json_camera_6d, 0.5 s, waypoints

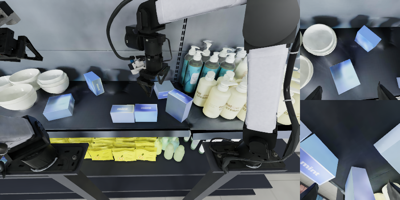R 20 -51 496, 6 73 68, 54 -60 60, 91. L -383 -131 380, 8 12 99, 100 -1 -8, 71. Camera 404, 1 -75 -66
{"right": {"position": [0.020, -0.051, 0.496], "rotation": [-0.842, -0.328, 0.427, 0.536, -0.598, 0.596], "gripper": 0.091}, "left": {"position": [-0.383, -0.131, 0.380], "rotation": [0.000, -0.993, 0.120, 0.997, -0.010, -0.078], "gripper": 0.071}}

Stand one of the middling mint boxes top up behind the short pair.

{"right": {"position": [0.055, -0.097, 0.570], "rotation": [-0.296, -0.625, 0.722, 0.939, -0.330, 0.098], "gripper": 0.092}, "left": {"position": [-0.383, -0.131, 0.380], "rotation": [0.000, -0.993, 0.119, 0.997, -0.009, -0.077], "gripper": 0.072}}
